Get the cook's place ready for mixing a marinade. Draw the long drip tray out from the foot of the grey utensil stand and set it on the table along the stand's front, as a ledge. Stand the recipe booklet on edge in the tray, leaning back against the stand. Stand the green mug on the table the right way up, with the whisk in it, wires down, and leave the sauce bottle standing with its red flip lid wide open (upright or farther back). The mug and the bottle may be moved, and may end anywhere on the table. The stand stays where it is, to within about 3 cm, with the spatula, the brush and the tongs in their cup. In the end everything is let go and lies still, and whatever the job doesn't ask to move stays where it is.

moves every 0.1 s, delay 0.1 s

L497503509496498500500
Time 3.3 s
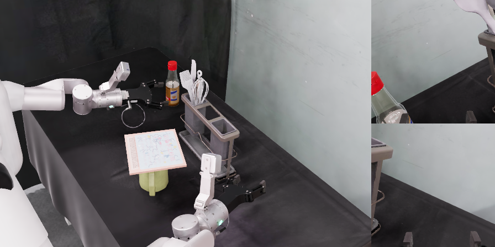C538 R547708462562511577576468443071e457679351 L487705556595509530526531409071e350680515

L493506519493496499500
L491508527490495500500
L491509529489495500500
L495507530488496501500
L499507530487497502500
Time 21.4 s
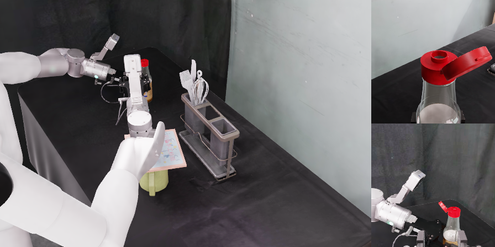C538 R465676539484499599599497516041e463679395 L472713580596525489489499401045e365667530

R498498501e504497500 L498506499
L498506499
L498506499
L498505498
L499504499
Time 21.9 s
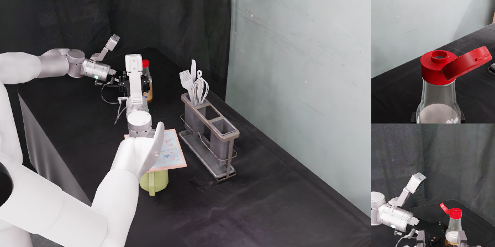C538 R465676539484499599599499516041e463678395 L472714580596525489489499401045e365667530

L499503500
L499502500
L499502499
L500502499
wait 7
R500500500500500500483 L499501500500500501521
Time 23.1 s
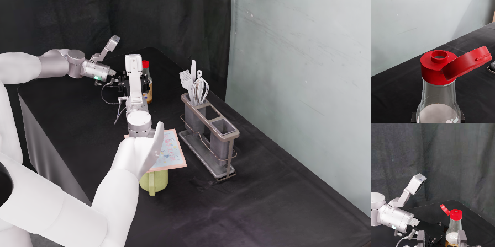C538 R465676539484499599599499516041e463678395 L472714580596525489489499401045e365667530

R500500500500500500483 L499501500500500501521
R500500500500500500489 L499500500500500500517
L501496501
L501496501
L501497501
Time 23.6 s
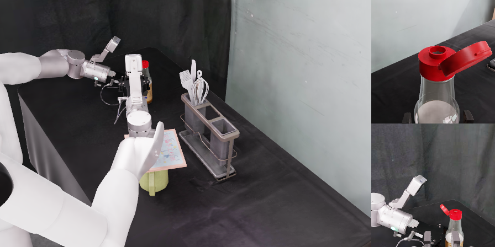C538 R465676539484499599599499516025e463678395 L472715580596527489489499401065e365667530

L500498501
R508504491497503503500 L489496502
R516508482495506505500 L478494503
R523511474494508506500 L473495504
R523511472493508507500 L477496502
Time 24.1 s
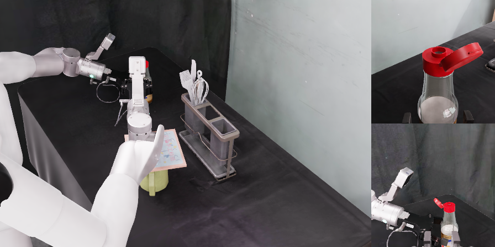C538 R468678535489503599599504511025e463679391 L467713581596526489489499401065e360667530

R521510474494507506500 L481497501
R521509474494507505500 L485498498496503501500
R523510473493508505500 L487499495491506501500
R524508472494508505500 L490498496490506501500
R524508472494507505500 L492497494490506502500
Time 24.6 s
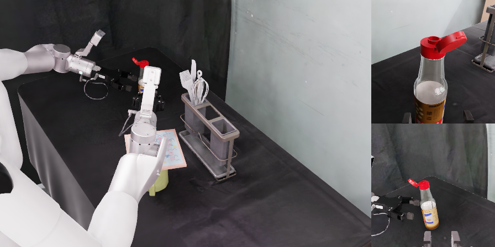C538 R479682522501514599599515497025e463681379 L458711580595526482484491402065e355666531

R524510471493507505500 L493497491490506502500
R524509472493508505500 L493497491490506502500
R524509472493508505500 L494497487490506502500
R525509472493508504500 L495496484490507503500
R525509472493508504500 L495496483490507503500
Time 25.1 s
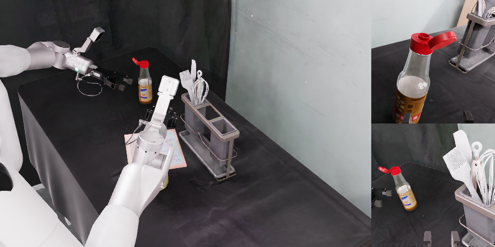C538 R491687508512526596596522481025e462681369 L454710575591525467474472408065e359663533

R524509472492508504500 L497495481490506503500
R524510472492508504500 L496497476491507504500
R524509473493507504500 L496498474491508504500
R524510473492508504500 L498498471491508504500
R526511472491509503500 L499498467491509505500
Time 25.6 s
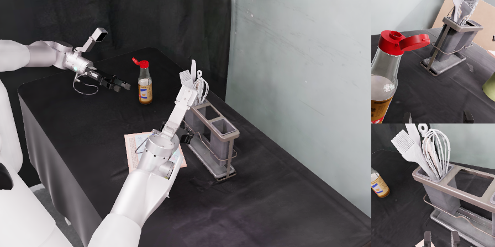C538 R503691495523540589590526465025e461681363 L452707564586521453466455417065e357659536

R522510475492508503500 L501496468491508504500
R523511476492509503500 L502495467492507505500
R523512476491509503500 L504494464492506505500
R520511479492508503500 L505495465492506504500
R520512482492509503500 L505496466492506504500
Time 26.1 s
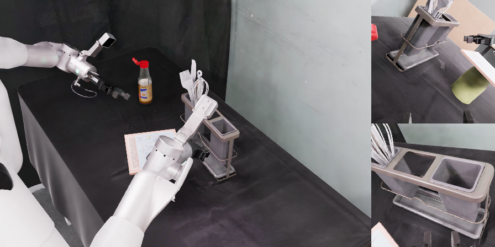C538 R514697482533555577582523448025e461681362 L454704548578519441462440430065e353657537

R520514482491510503500 L508495465492506504500
R518513484492509502500e503499506 L508495465492506504500
R516513487492509502500e505498506 L509495465492505504500
R516516488491510501500 L510495463492505504500
R513515491492509502500 L510495464493505504500
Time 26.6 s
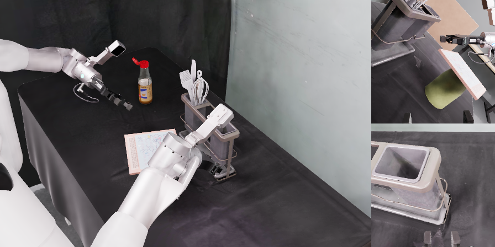C538 R524704474543567561571517432025e461681366 L458701532571516432461428442065e352658537

R511517495492509502500 L511495465492505505500
R511516497492509501500e505498516 L512496466492505505500
R507516499493508501500e508496513 L512497468493505504500e510502500
R506510499495505500500 L508497479495503502500e507499501
R503510502496505501500 L506498484496503503500
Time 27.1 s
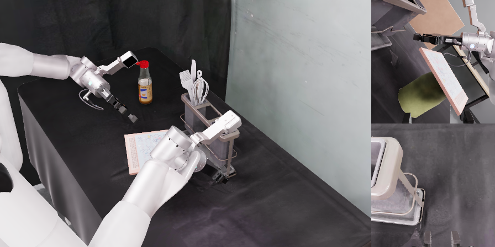C538 R529712471550575544559508420025e462682373 L463699516565512425463419455065e355660536

R502510503496505501500 L507499485496503503500
R500510504497504501500e506496508 L508498485496502503500
R501508503497503500500e508495504 L506498488497502502500
R503506501496503499500 L504498490498502502500
R502506501498503500500 L504499491498501502500
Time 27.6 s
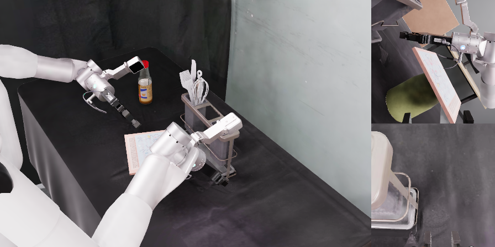C538 R530716472552578535553503415025e463681378 L466698510562510422466414462065e358661535

R500505503499502500500 L504499492498501501500
R501506501498502500500 L504499491498502501500
R500505502498502500500e504497505 L504499491498502501500
R500504502e505497503 L503499494
L501500497
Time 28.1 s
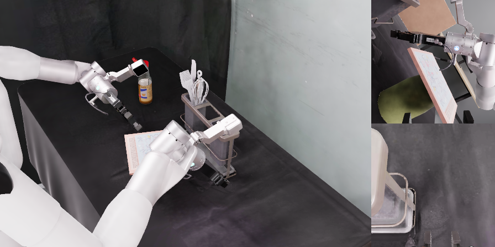C538 R530718473554579531549501413025e463681381 L468698506560509421467412465065e360662535

R501501499
hold
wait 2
L503502494494500506477
L506503488488499511477
L507504485487499512484
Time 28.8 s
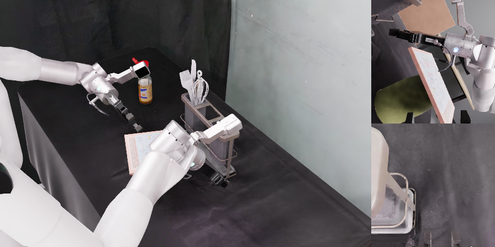C538 R530719473554579531549500413025e464681381 L469698505560508420472409470052e361663534

L506505486487499512500
L507504486487499512500
L507504485487499511500
L505502491492499507500
L505502493496499504500
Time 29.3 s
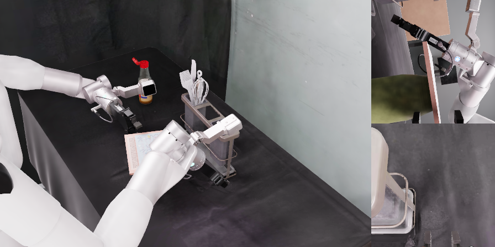C538 R530719473554579531549500413025e464681381 L472699497560502420492401491042e363667531

L506500493497499503500
L506500491496500503500e506497502
L503500495497500502500e505494505
L502503496
L503502496499500502500
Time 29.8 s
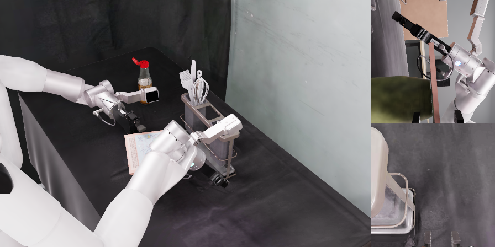C538 R530719473554579531549500413025e464681381 L474700494561501421498400497042e365667530

L505500494497500502500
L505500494497500502500
L503501496
L501501499e502495504
Le502495504
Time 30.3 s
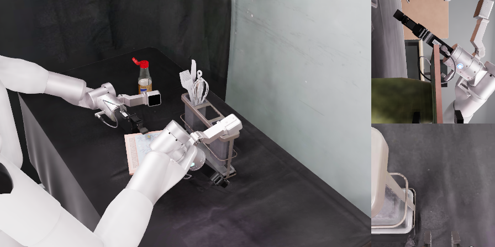C538 R530719473554579531549500413025e464681381 L476700492561500421500400501042e366667530

hold
hold
hold
hold
hold
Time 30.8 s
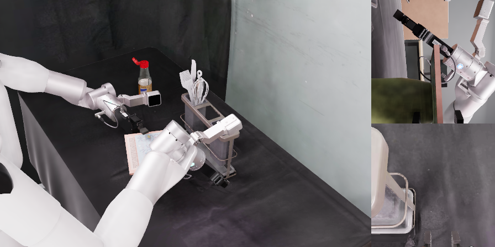C538 R530719473554579531549500413025e464681381 L476700492561500420500400500042e367666531

L500500500500500500460
L500500500500500500460
L500500500500500500470
L500500500500500500490
L500500500500500500494
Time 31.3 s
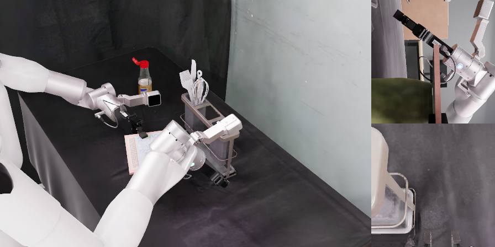C538 R530719473554579531549500413025e464681381 L476700492561500421500400500006e366666531

L500500500500500500494
L500500500500500500494
L500497500
L500494500
L497491503
L493489506501501499494
R498502511499501500500 L489490511503501498494e492486511
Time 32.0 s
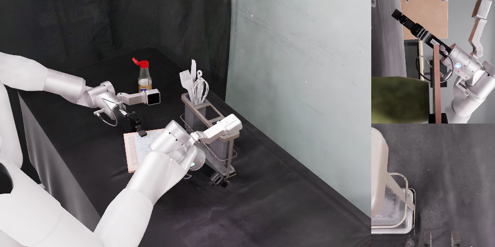C538 R530719473554579531549500413025e464681382 L475698493561501420501400500006e365665532

R495504522 L487490513503502498494e492484513
R490505531501501501500 L485492514504502498494
R491505529 L485491513504502498494
R497508521 L485490512505503497494
R501510515500500500500 L486489512507504497494
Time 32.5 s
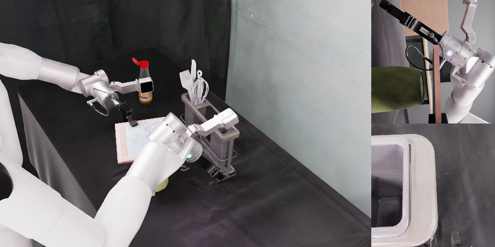C538 R529721482554579529547500412025e463680390 L468695499558504419497400493006e361659537

R502507507 L492492507504503498494
R501505506 L494491506504502497494
R502505505 L492493505505503497494e498485508
R502506505 L492491507505503497494e498483509
R500504504 L495494504504502499494
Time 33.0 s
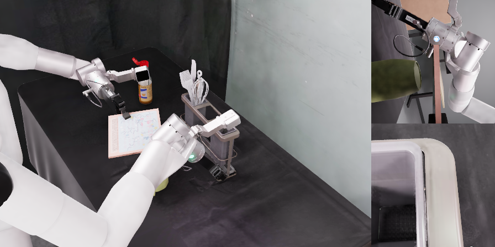C538 R531724485554579528547499412025e464678393 L463691503554509416492402484006e358654540

R498503503 L497495503503502499494
R497503503 L496495503503502498494
R497505503 L496494504504502498494
R497505502 L496494504504502498494
R497505502 L496493503504502497494
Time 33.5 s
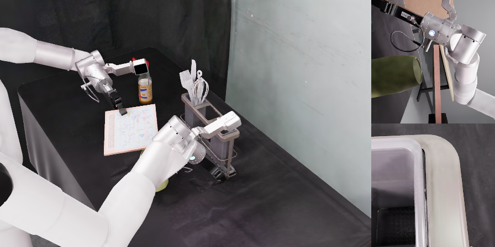C538 R532726485555579528547499412025e465678393 L461689506552514416489403478006e358650542

R497504502 L497495502502502498494
R497503502e504498499 L499497500e502493503
R497501502e504498499 Le502495502
hold
hold
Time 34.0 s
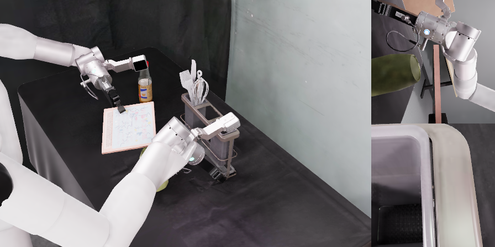C538 R531727486554579529547500412025e465677393 L460688506550515415487404476006e358648543

hold
hold
hold
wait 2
R500501500500500500475
R500500500500500500475
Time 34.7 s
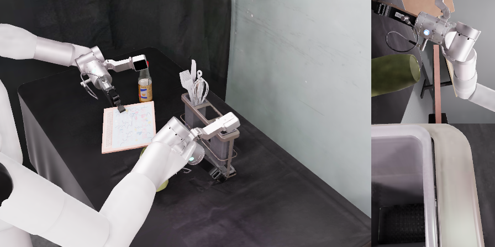C538 R531727486554579529547500412020e465677393 L460688506550515415487404476006e358648543

R500500500500500500486
R500500500500501500492
R500500500500501500492
R500500500500500500492
R497495498502500501492
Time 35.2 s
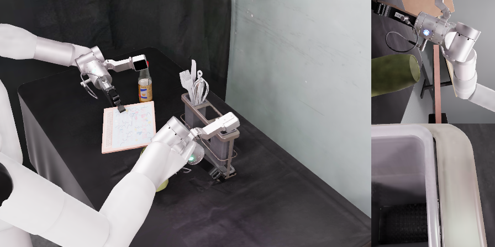C538 R531727486554579529547500412009e465678393 L460688506550515415487404476006e358648543

R494490497503500502492
R487492492
R480496489
R477501488
R480501489
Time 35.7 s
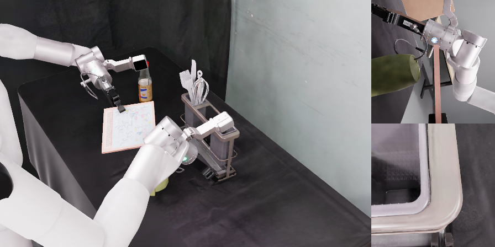C538 R525724483553579531547503412009e463680389 L460688506550515415487404476006e358648543

R485500491
R492500495
R494502496
R494503495
R493504495e489506498
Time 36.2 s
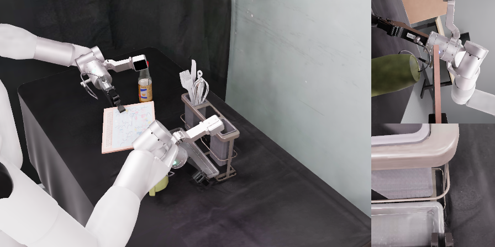C538 R519724480553579531547503412009e459683385 L460688506550515415487404476006e358648543

R494503496499500499492e488506500
R494502499
R496503500499500500492
R498505500
R497507500498500499492
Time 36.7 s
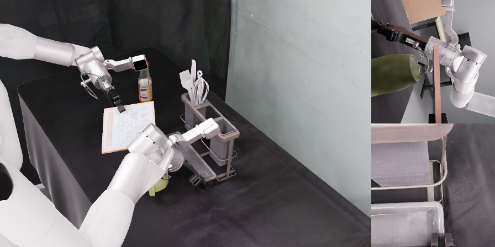C538 R517726478554579529547501412009e456685384 L460688506550515415487404476006e358648543

R498504501
R498502502
hold
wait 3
R499501500500500500518 L505492505506502497494
R499501500500500500518 L510485510512504495494
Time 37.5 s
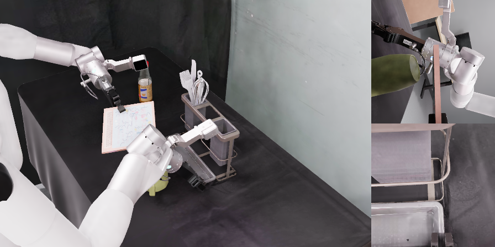C538 R517727478555579528547499412010e456685385 L460688506550516415486404474006e358647543

R494494497500500500515 L514480512516505493494
R491486495 L514481512517505492494
R492485494502497500500 L513482510517506491494
R495487492502494500500e495504485 L511484509516506492494
R500491488502491499500e501501476 L510487507516507493494
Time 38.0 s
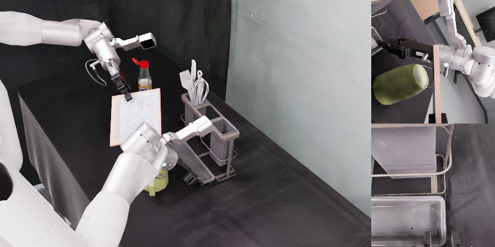C538 R513723477554579531550500413025e455686381 L466681512545534417472417451006e363641545

R501492488504489499500 L509489507517507493494
R502494484503488498500 L510490506517507492494
R500494484503487498500 L509490505517507493494
R498494485502487498500 L508492503516508493494e510481503
R497494484502487498500 L509492502516508493494e510480503
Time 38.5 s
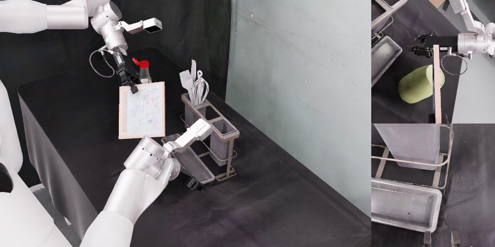C538 R512720471547576546567504426025e459683366 L470677515540552425456439434006e368634546

R495493484502487498500e517478462 L508496503517508494494
R495494483502488498500e517476463 L509495501517509494494
R493493485502487498500 L509497500517509494494
R492493485502487497500 L510497499516509493494
R489495484502487497500 L510499499516509493494
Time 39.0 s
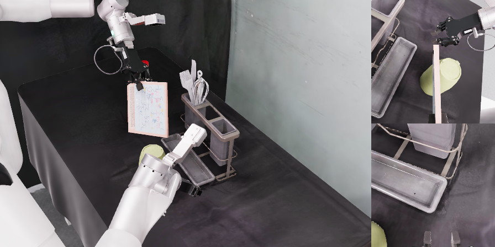C538 R509717464536572559582505443025e465672349 L474675516536569437440465428006e373627547

R487496484502487498500 L511500498516509494494
R485496485502487498500 L512501496516510494494
R484496485502487498500 L513502495516510493494
R481498486501487498500 L514504494516510493494e512486497
R480498486501488498500 L515506493516510494494e514486497
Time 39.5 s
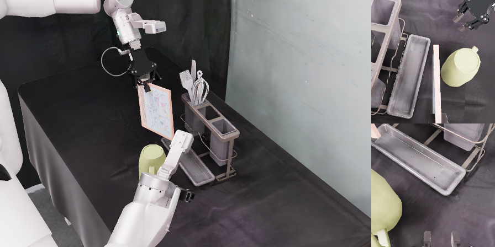C538 R501715458523568570593504464025e468661335 L480676516536581453426493433006e378622546

R477499489501487498500 L518509490516510494494
R475500491501487498500 L521511486516510494494
R476501495501488499500 L523516482513509495494
R479502498501490499500 L525517481510508495494
R483502499501492499500 L523518483508507496494
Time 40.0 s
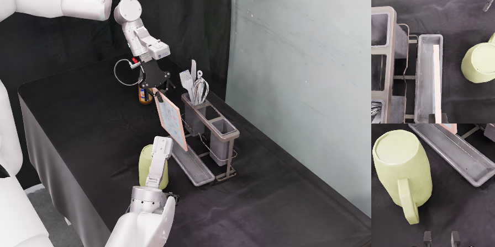C538 R490715454510566575599502485025e468653329 L490681510538587469417517447006e387619543

R485502501501493499500 L518516485505504498494
R488502501500494499500 L514513488
R491501502500496499500 L512511491501501500494
R493499503501497499500 L510509494
R493499503501497500500 L508507495502500499494
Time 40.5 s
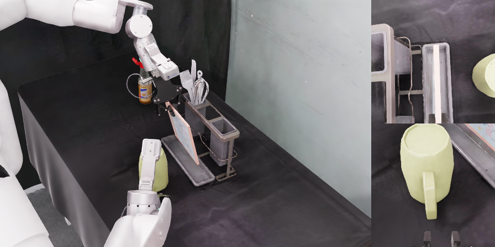C538 R484716454504565576600500495025e468652329 L498688503538588472415522453006e396621539

R494499502 L507506496
R496499502500498500500 L505506495
R496499502501497500500 L505505496
R496500502 L505505497501501500494
R496500502500498499500 L506505497
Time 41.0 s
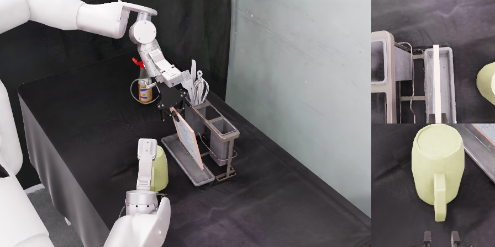C538 R482716455501564576600500499025e468652329 L500690501539588473415524454006e399622537

R497499502 L504504498
R498498501 L501503500
hold
hold
hold
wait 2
